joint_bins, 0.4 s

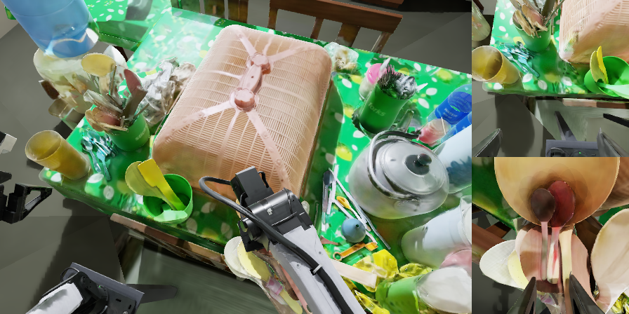R joints 46 114 104 -78 4 9, 278 -38 149, 8 -1 -100, 60 -80 5, 31. L joints 54 66 90 -93 27 49, 178 423 314, 56 -1 -83, 0 -100 1, 92. Camera 153 -18 768, 43 16 -89, 34 -94 0

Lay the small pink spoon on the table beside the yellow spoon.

128 130 130 128 128 128 87 128 128 128 128 128 128 255
